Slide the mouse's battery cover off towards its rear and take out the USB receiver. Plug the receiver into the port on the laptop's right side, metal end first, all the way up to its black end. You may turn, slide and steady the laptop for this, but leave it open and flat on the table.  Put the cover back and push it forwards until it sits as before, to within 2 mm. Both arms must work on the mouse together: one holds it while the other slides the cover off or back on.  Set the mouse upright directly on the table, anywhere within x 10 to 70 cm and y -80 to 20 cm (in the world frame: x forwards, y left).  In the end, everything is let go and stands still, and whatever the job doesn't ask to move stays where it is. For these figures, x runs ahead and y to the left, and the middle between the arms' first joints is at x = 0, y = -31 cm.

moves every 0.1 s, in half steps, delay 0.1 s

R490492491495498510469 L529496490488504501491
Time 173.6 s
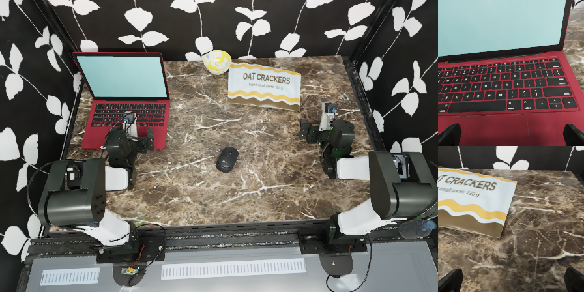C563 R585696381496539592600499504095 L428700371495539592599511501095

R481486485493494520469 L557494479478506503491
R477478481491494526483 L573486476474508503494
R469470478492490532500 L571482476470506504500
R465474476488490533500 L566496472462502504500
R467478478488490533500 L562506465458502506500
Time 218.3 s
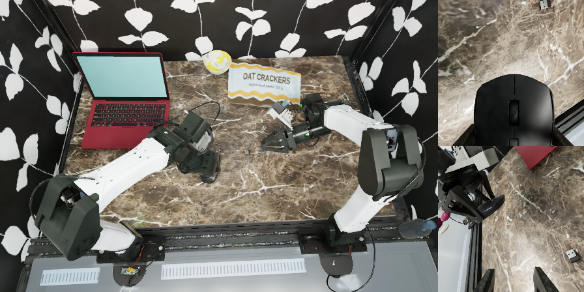C563 R533684346410540485514561578037 L494693326537592509590466474061

R501538526548484493500 L441580477500500564490
R498540528548484493500 L441578479501500560490
R497544522546482493500 L447578481499496548490
R495546516545482490500 L449582481496494540490
R495550514543482490500 L453576479494494530490
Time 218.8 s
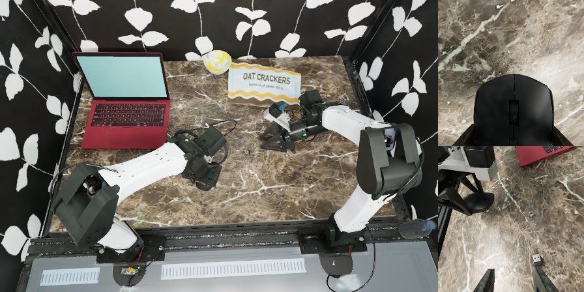C563 R533688350413548491508532594037 L491703325515598512594489469061

R495550514543482490500 L461568482495494524490
R491552516538484492500 L467548482495494518490
R489556513535486492500 L471538484493494516490
R491546510522490495500 L469532482493494516490
R492544506510494497500 L467532478491494518529
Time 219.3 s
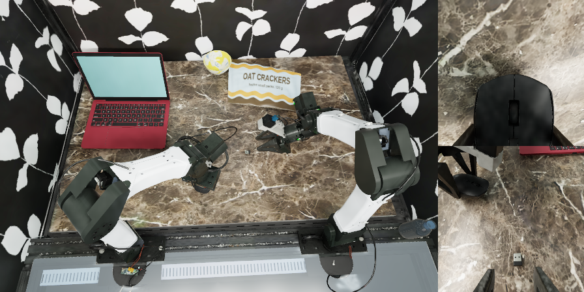C563 R531696352417555497499504600037 L490709325511598513595494469061

R492538504 L465532476489494517529
R490540497 L463532474489494519521
R490538493494500500500 L467528476489496517500
R492534494492500500500 L475518481491498514500
R492532494490502499500 L485506489496500508500
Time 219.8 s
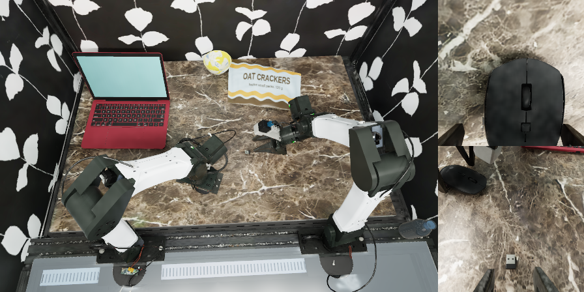C563 R529701354417556499495495600037 L486713323505599510596499471089

R492532494490502501500 L492502494
R494532492488502501500 L498500496
R496528492486504499500
R498522492486504499500
R501518490486504499500
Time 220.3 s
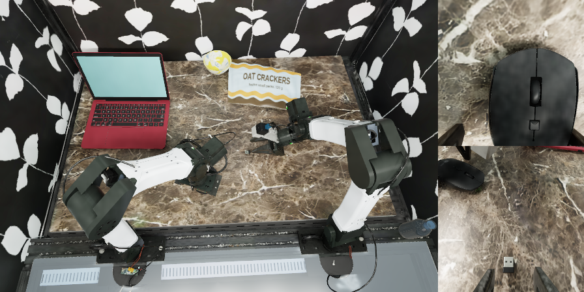C563 R528703354417556500495493600037 L486713322503599510596500471089

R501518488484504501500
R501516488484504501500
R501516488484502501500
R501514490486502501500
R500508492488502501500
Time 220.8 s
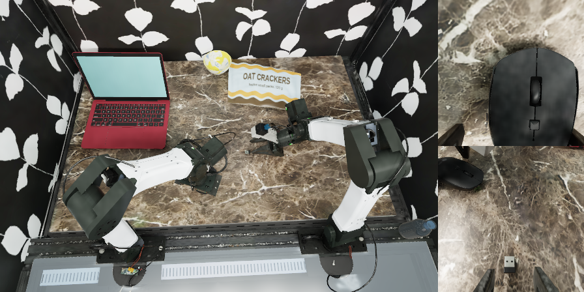C563 R528705354418557499496496600037 L486713322503599510596500471089

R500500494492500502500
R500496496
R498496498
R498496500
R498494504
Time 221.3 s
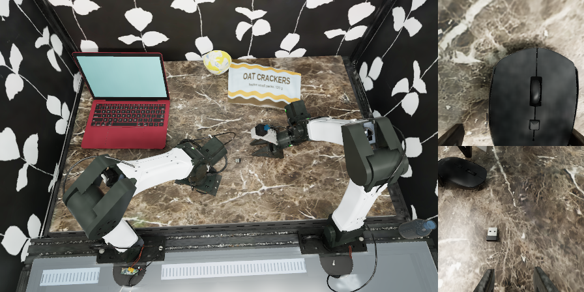C563 R528706352418557497497501600037 L486713322503599510596500471089

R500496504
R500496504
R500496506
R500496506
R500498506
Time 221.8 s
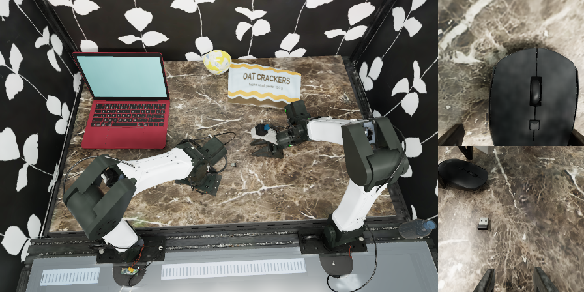C563 R528706352418556496496501600037 L486713322503599510596500471089

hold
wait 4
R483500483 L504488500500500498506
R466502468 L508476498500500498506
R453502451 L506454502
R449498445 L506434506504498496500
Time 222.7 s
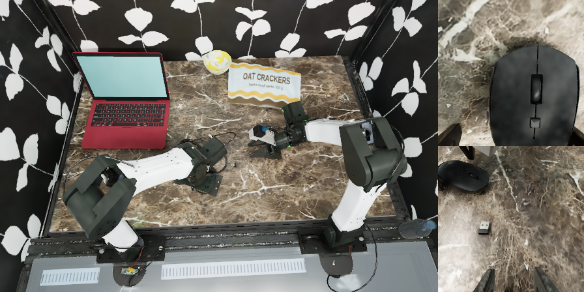C563 R525707350417556495494501600037 L486712322502600509596501471094

R450490457506506498500 L483428523508496492500
R452490467506508498500 L456434536513494491500
R469494482506510498500 L456458530508494494500
R486494499506510498500 L448474535510496495500
R499494510506512498500 L442488537510500495500
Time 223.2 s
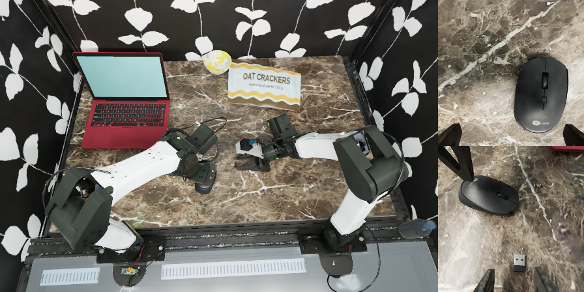C563 R516707339417555492491502600037 L481701327506599515597497475094

R501494510506510498500 L431490546514500493500
R504494506504508496500 L429488556517500491500
R504494504504506496500 L437486559521502489500
R502494502504504498500 L441488559521504487500
L459490544517506489500
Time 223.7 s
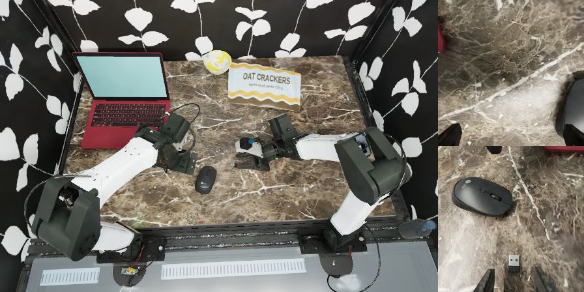C563 R516706341417556496495500600037 L466700336508597522598496481094

R500504498 L461488546519506489500
L457488552521506487500
L445488559523504487500
L457486550519504489500
L461486550521506489500
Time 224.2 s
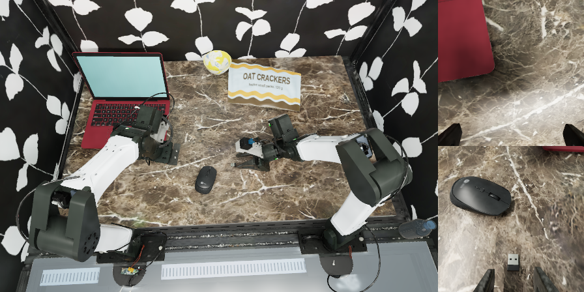C563 R516706341417556497496500600037 L454699344512595530599492485094

L457486554521506489500
L444486563523504487500
L459490554519504489500
L463488556521506489500
L458482566525504489500
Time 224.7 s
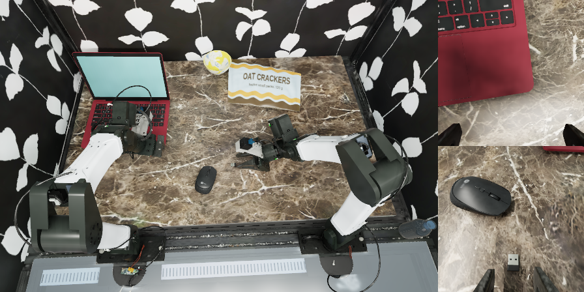C563 R516706341417556497496500600037 L443699352516591538598488487094

L444476575527502487500
L454476568525502489500
L456474570527504489500
L454474570527506489500
L444474579529504490500
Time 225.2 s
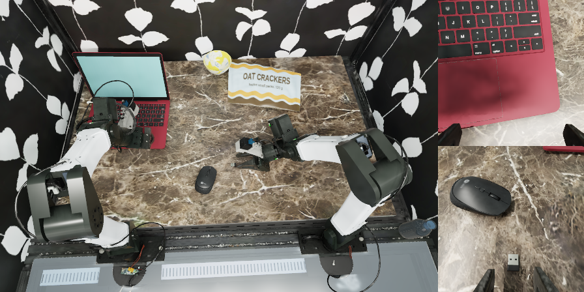C563 R516706341417556497496500600037 L433699360520587545598484489094

L452474565525502491500
L454474566527504491500
L450474567527504491500
L436476577529502490500
L450478563524502493500
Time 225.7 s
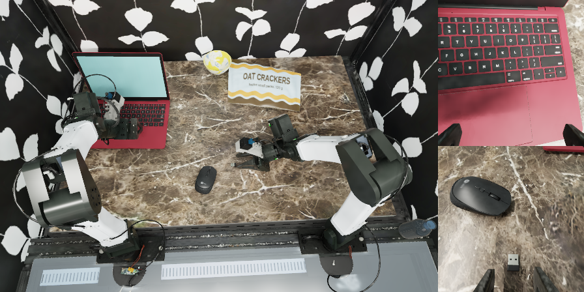C563 R516706341417556497496500600037 L422698369523581553597479491094

L454482562526504493500
L450484565527504491500
L442486569529502492500
L430490572529500492500
L432490572531500492500
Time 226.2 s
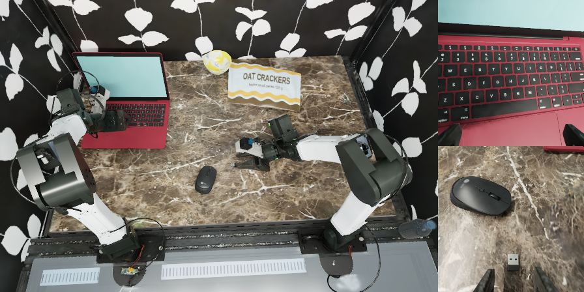C563 R516706341417556497496500600037 L410699379525575561596475493094

L440486571529502492500
L436488571531502492500
L438486569529500492500
L438488565528500494500
L457486550522502495500
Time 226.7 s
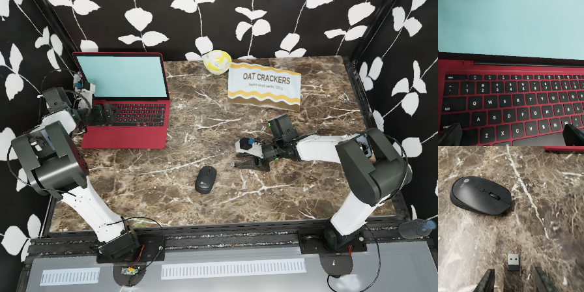C563 R516706341417556497496500600037 L398701389526567569595470493094

L466484542522502495500
L470484540520502493500
L466486540518500493500
L466488534516500495500
L472490529516500495500
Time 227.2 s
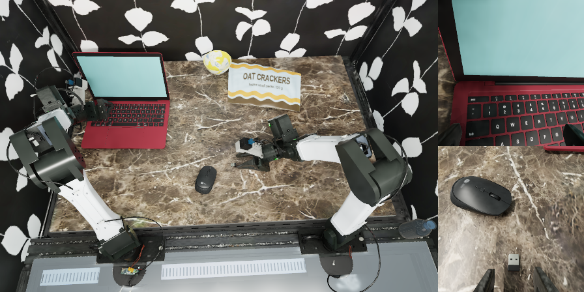C563 R516706341417556497496500600037 L392702395527562574595468492094

L476488527516502497500
L478488527514502497500
L476488527514502497500
L477488525514500497500
L479490521512500497500
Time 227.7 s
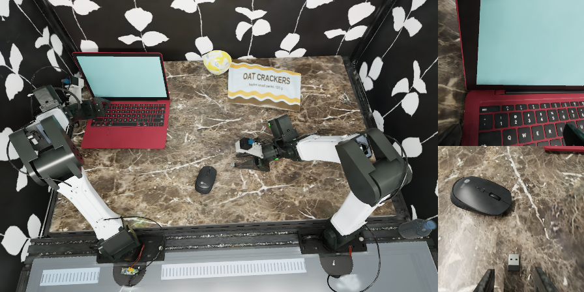C563 R516706341417556497496500600037 L388702398527559576594467492094

L485490517512502497500
L487488517512502499500
L489488515510502499500
L489488513510502499500
L491490514510502499500
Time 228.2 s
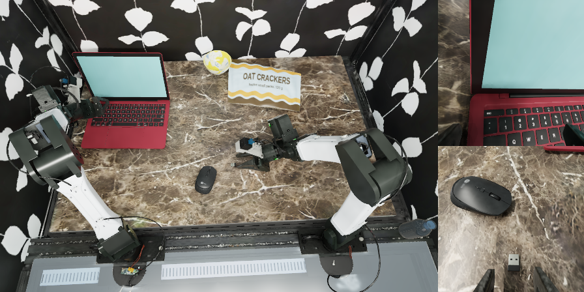C563 R516706341417556497496500600037 L387702399527558577594467492094

L491492512510502499500
L491492510508502498500
L494492508506502500500
L498492506
L500496502
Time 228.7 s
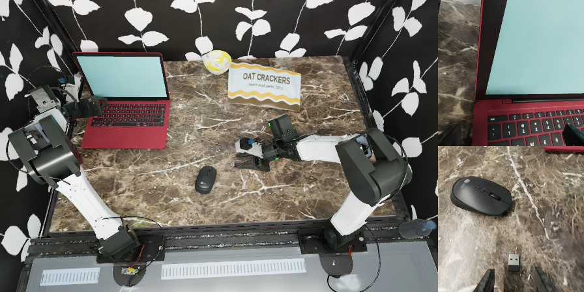C563 R516706341417556497496500600037 L386701400528555579594466490094

hold
hold
hold
R498508500500500500492 L500512498
R494516500500500500492 L500520496
R492520500 L498526494
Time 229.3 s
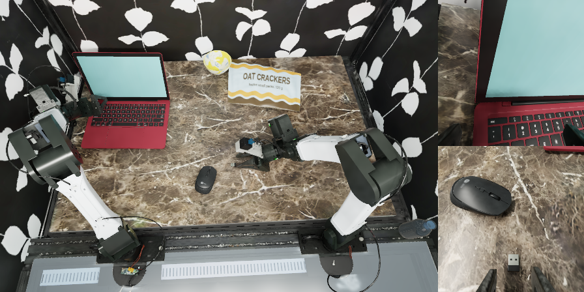C563 R516706341417556497496500600031 L386701401528554579594467490094

R494514500 L500526494
R496512502 L501528490498498498500
R496514502 L503530488
R496520500 L503534488
R496522498 L501534488
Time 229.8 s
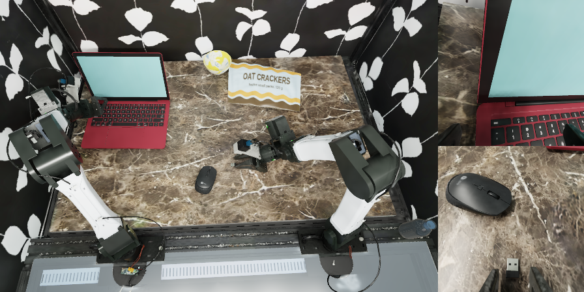C563 R514709341417556496494498600029 L385703401528554580594467489094

R498516498 L503530490
R502512498496506498500 L503524488
R504510498496506498500 L505520490
R506510496496506496500 L505518490
R506512496496506496500 L505518490
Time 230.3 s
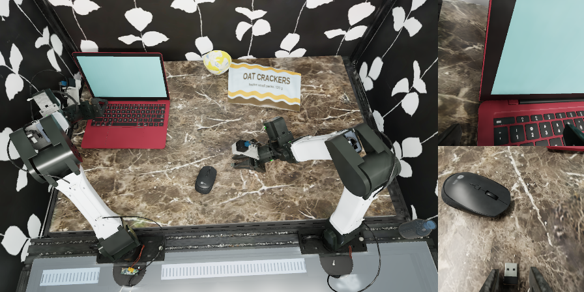C563 R513710341417555496494498600029 L385705401527553580594468490094

R506512494494504496500 L505518488494498498500
R508512496496504496500 L505516490494498498500
R506510498 L502510494
R506508498 L500504498
R504504500 L498504498
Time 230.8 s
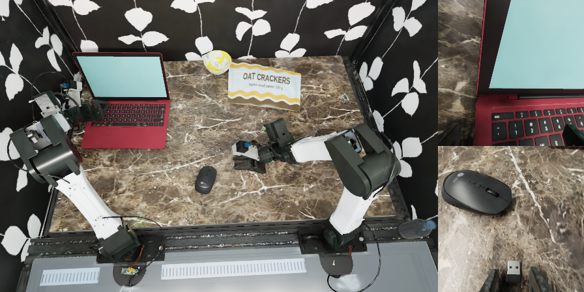C563 R513711341417556497496500600029 L386707400528554579594466490094

hold
L498504498
hold
hold
R500502500 L512506499
R500504500 L524510499
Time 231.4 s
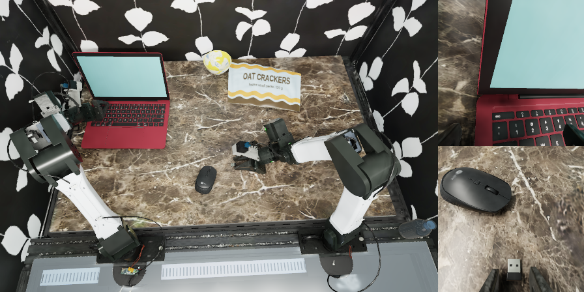C563 R514711341418556497496500600029 L386707400527555579594466491094

L544506506500504500500
L555500515502506500500
L577500520498512500500
L591500521496516498500
L603498520496522496500
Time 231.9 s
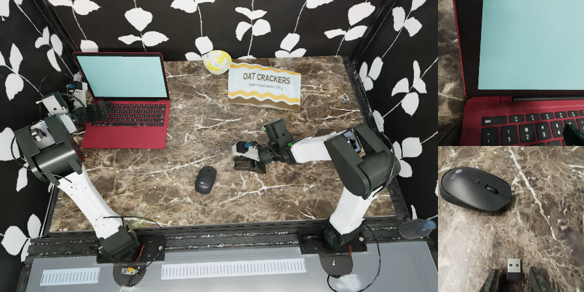C563 R514712341417556497496500600029 L389709401525554580595470491094

L625498521496530492500
L641496520497536490500
L647496516497538488500
L646494512497540486500
L646494508495540484500
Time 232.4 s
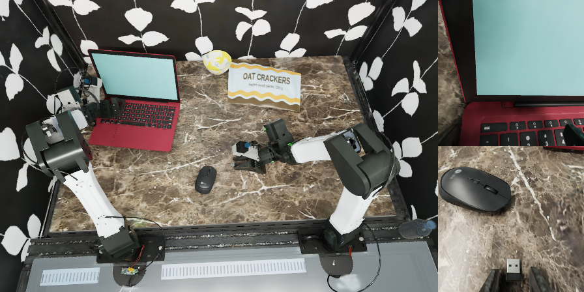C563 R514712341417556497496499600029 L400709406529556578595474483095

L640494504495540484500
L632494501495538484500
L620494497495534484500
L601494494497530484500
L595494493497528484500
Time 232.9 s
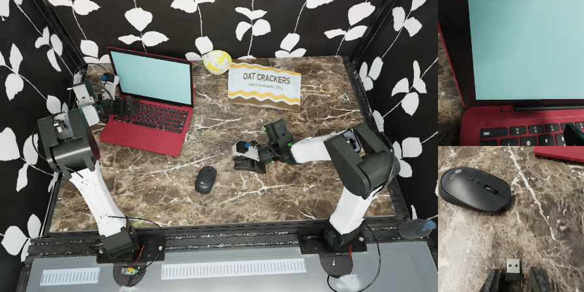C563 R514712341417556497496499600029 L413709408537557573593474473095

L593494491495528482500
L595494491495528484500
L601494492495530484500
L601494492497530484500
L595494491497528482500
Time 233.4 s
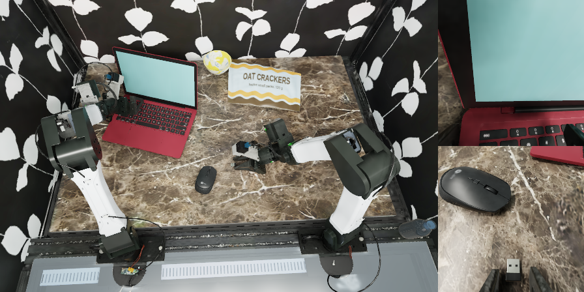C563 R514712341417556497496499600029 L417709408540557572592474470095

L591494489495528482500
L585494489495526482500
L579494488495524484500
L577494488497524484500
L577494488497524484500
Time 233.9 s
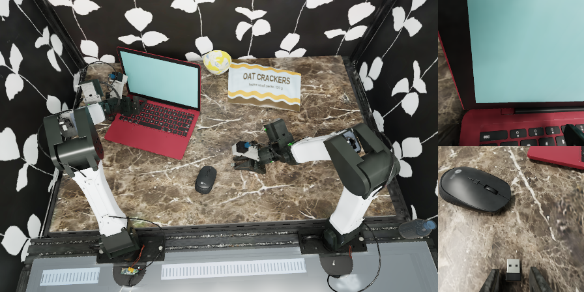C563 R514712341417556497496499600029 L420709409542557571591474468095

L577494488497524484500
L577494488497524484500
L571494488497522484500
L551494489497516484500
L531494490497512486500
L519496491497508488500
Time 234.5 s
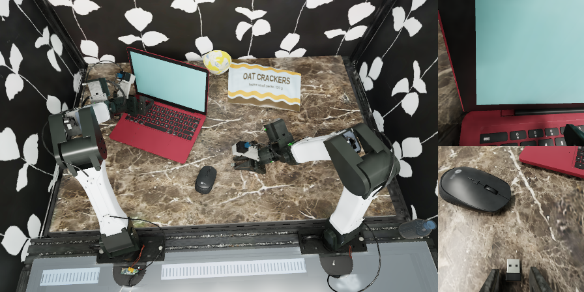C563 R513712341417556497496499600029 L428709408548556567588471461095

L512496493498506492500
L510498495498506492500
L506498496
L504500498
hold
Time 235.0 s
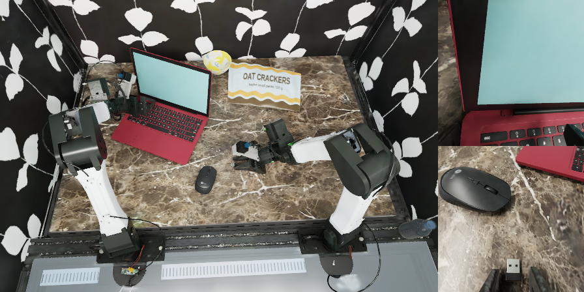C563 R513712341417556497496499600029 L430709407552555565585467459095

hold
hold
hold
hold
R500502500500500500491 L484496497
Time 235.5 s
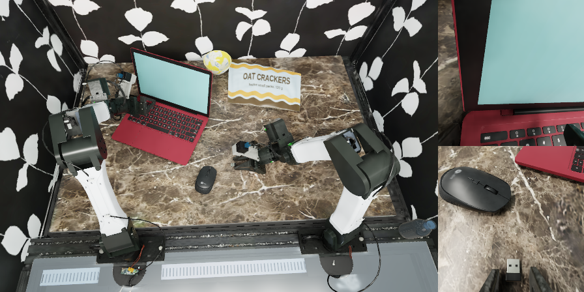C563 R513712341417556497496499600029 L430708407553555565585466459095

R500500500500500500491 L470492496500498502500
R502500500500500500484 L464478492
R502500500498500498486 L461464490502496504500
R502500500500500498489 L459446484502494506500
R502500500500502498490 L459428480504492508500
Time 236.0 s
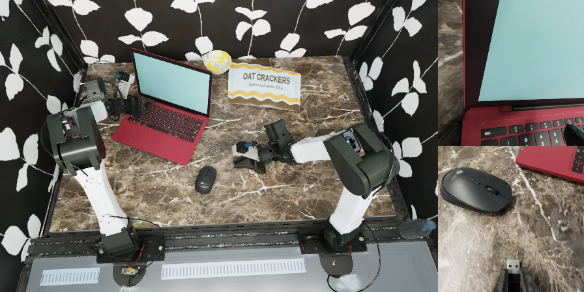C563 R513712341417556497496500600012 L429708406557554562582462457095

R500500502500502498495 L466412462503490512500
R500500502500502500495 L471402446505488516500
R502500502500502498495 L474414457507488516500
L460438466503480526491
L450468469494472534491
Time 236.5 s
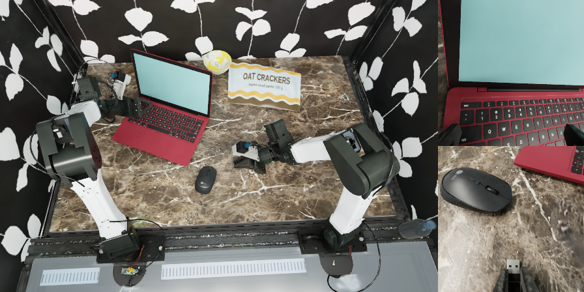C563 R513712341417556497496500600012 L431697396559555559580457459094

L444492459484462541482
L436498458477456549482
L430496464477452553482
L422496464477450555482
L416502459475448557482
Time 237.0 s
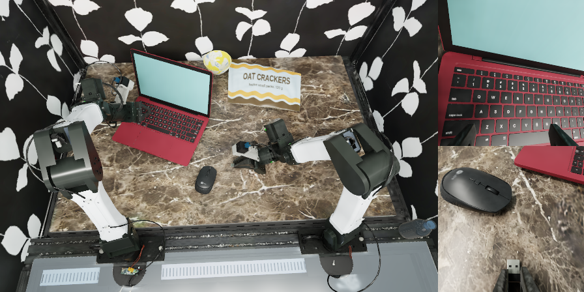C563 R513712341417556497496500600012 L433698386547570554588461474064

L414504457473448557482
L414502457473448557482
L412500455475448557482
L416490469485458547482
L417490473489462545482
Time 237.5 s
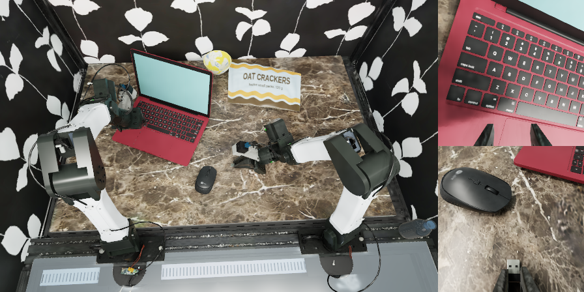C563 R513712341417556497496500600012 L430704376521589540597477498027

L419490479494464544483
L425488482496468542486
L428488490500472538489
L430488498506476534493
L432488504508480533500
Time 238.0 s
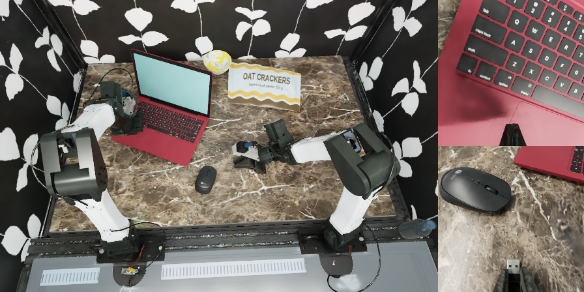C563 R514712341417556497496500600012 L428707372512594533599485508000

L434490506510482531500
L435490512512484531500
L435490514512484529500
L437486517512484529500
L437482519512484529500
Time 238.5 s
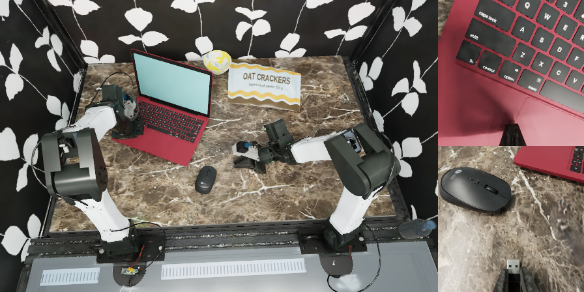C563 R514712341417556497496500600012 L428709370509595531599487510000

L437482517512484529500
L437482517512486529500
L439482517512486529500
L439482517512486529500
L443482513511488527500
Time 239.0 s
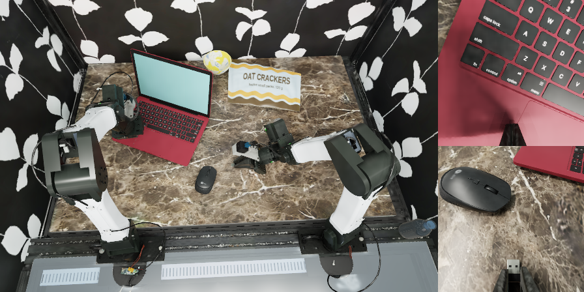C563 R514712341417556497496500600012 L427710371507594532599489511000

L451480509509490523500
L460480506507490518500
L468484502503492514500
L480492501501496510500
L490500497
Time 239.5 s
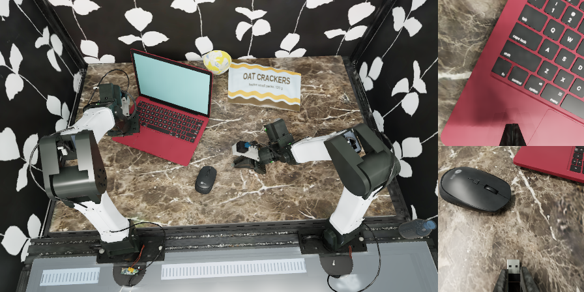C563 R514712341417556497496500600012 L421707373497593537599497515000

L496502498
hold
hold
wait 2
R498480504 L502508498
R497458510500502500490 L502514498
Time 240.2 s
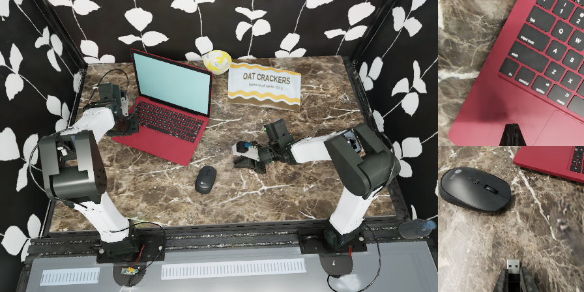C563 R514712341417556497497500600012 L420707372495593537599499516000

R492448536502514500490 L500520498
R483440561504522502490 L500524498
R471440591508530506490 L500524500
R466442606510536509490 L500526502498500498500
R469448596509532511490 L502526502
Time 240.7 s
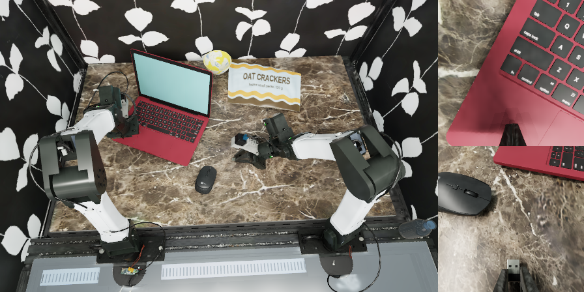C563 R514708347422562505509503600012 L420709372495593537599499516000

R466458598507534510490 L502524502
R466464598507534510490 L504524500
R467464596509532511490 L504524498
R468460574511522511490 L504524496
R468458566511518511490 L504524496
